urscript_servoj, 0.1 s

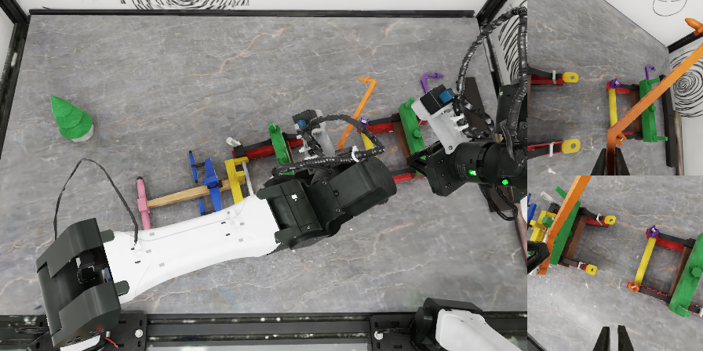R joints -7 68 65 -64 -28 -31, 264 -255 217, 40 42 -82, 54 -82 -16, 7. L joints -68 111 92 -27 -35 -75, 279 -138 197, 74 -32 -59, 10 -82 56, 6. Camera -7 5 853, 36 -2 -93, -1 -100 2
servoj([-0.1193, 1.1813, 1.1330, -1.1251, -0.4811, -0.5426]) # right
rq_move(236) # right
servoj([-1.1941, 1.9380, 1.6036, -0.4675, -0.6058, -1.3042]) # left
rq_move(239) # left

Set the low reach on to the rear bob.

servoj([-0.1397, 1.4600, 1.2336, -1.0465, -0.8248, -0.4654]) # right
rq_move(186) # right
servoj([-1.2223, 2.0827, 1.6472, -0.3199, -0.7646, -1.6879]) # left
rq_move(255) # left
